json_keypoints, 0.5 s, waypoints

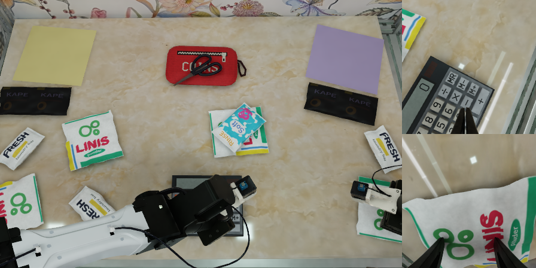R 186 -420 25, 10 2 -100, 92 -38 8, 60. L 175 -43 84, 26 -49 -83, -88 -47 0, 0. Camera -8 1 864, 42 1 -91, 0 -100 -1
{"right": {"points": [174.4, -422.0, 144.2, 149.1, -404.5, 21.5, 222.8, -435.2, 28.1]}, "left": {"points": [143.8, 16.3, 184.1, 166.2, -47.3, 84.3, 183.8, -37.9, 84.3]}}

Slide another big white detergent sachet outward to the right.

{"right": {"points": [156.8, -435.9, 164.1, 118.3, -421.0, 44.5, 193.3, -449.1, 43.8]}, "left": {"points": [171.2, 67.6, 190.3, 204.8, 4.7, 93.2, 220.9, 16.5, 93.2]}}
